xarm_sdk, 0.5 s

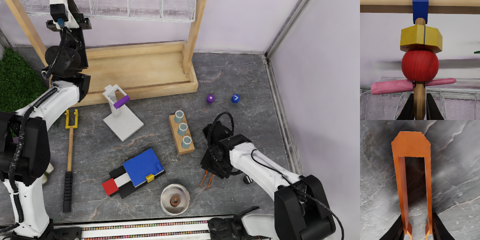R 205 -234 17, 0 0 -100, -52 -85 0, 35. L 590 212 409, 80 12 58, 15 -99 1, 13. Camera 5 -6 865, 42 -13 -90, -6 -99 11
right.set_servo_cartesian([204.7, -233.6, 17.1, 179.9, -0.1, -31.4])
right.set_gripper_position(326)
left.set_servo_cartesian([589.8, 211.8, 408.8, 0.7, -54.5, -172.1])
left.set_gripper_position(118)

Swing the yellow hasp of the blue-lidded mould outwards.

right.set_servo_cartesian([204.5, -234.9, 32.1, 179.8, -0.1, -32.3])
right.set_gripper_position(311)
left.set_servo_cartesian([593.2, 211.1, 400.9, 0.2, -56.9, -171.5])
left.set_gripper_position(343)
